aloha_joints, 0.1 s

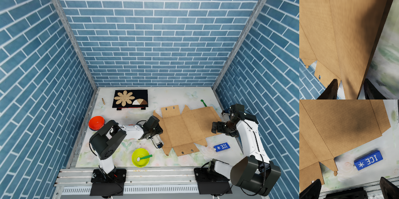R joints -21 67 59 -70 -2 -8, 207 -376 159, 20 -4 -98, -21 -98 0, 93. L joints -46 101 47 2 7 113, 273 -8 40, 34 -53 -78, -19 77 -61, 43. Camera -135 77 889, 64 -2 -77, -1 -100 1
[-0.797, 1.764, 0.827, 0.042, 0.115, 1.979, 0.46, -0.362, 1.170, 1.027, -1.220, -0.039, -0.144, 1.00]

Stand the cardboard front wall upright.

[-0.809, 1.754, 0.882, -0.013, 0.100, 1.955, 0.28, -0.362, 1.170, 1.027, -1.220, -0.039, -0.144, 1.00]
